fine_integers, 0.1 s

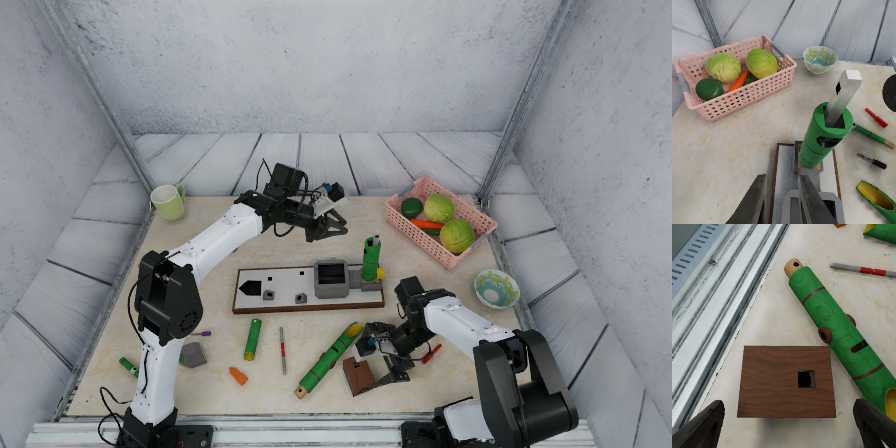R 145 -140 68, -23 66 -71, 94 34 1, 90. L 427 -83 222, 9 -86 -50, -99 -11 1, 25. Camera -127 -64 881, 65 0 -76, -1 -100 0
14472,-14032,6849,-14010,-20005,-5853,9001,42675,-8291,22234,16870,-14967,9666,2454

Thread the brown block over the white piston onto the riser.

13934,-12864,5732,-14030,-19867,-5863,8992,42673,-8295,22238,16856,-14972,9685,2468
